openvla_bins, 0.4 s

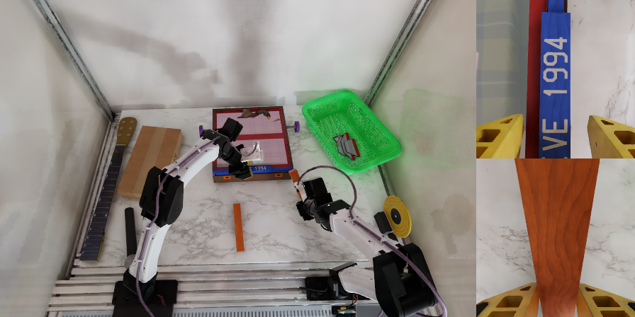R 250 169 993, 0 7 100, 92 -39 2, 25. L 42 38 1031, 57 42 70, 4 84 -54, 43. Camera 986, -1 -52 -85

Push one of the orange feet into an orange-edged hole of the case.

117 121 133 183 126 148 39 128 128 128 128 128 128 116
